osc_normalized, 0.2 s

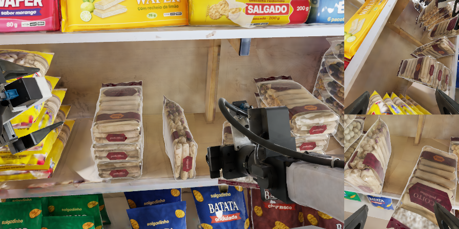R 272 -192 103, 84 15 -52, 17 -99 -1, 91. L 217 153 290, 73 -66 -15, -47 -33 -82, 91. Camera -249 -23 534, 85 -7 -52, -8 -100 0

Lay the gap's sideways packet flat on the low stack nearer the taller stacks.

[-0.016, 0.158, 0.009, -0.005, -0.016, 0.026, -0.99, 0.000, 0.000, 0.000, 0.000, 0.000, 0.000, -1.00]
